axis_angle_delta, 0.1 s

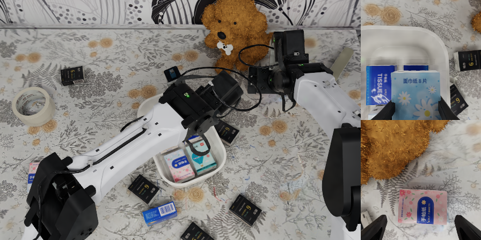R 541 -257 53, 52 0 -85, 0 -100 0, 90. L 410 -43 93, 46 7 -88, 39 -91 13, 43. Camera 52 -39 808, 44 2 -90, 2 -100 -1

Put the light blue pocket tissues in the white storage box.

right gripper: 9.0
left position: 0.0 -0.1 0.1; rotation: -0.17 0.17 -0.97 0.4; gripper: 2.9
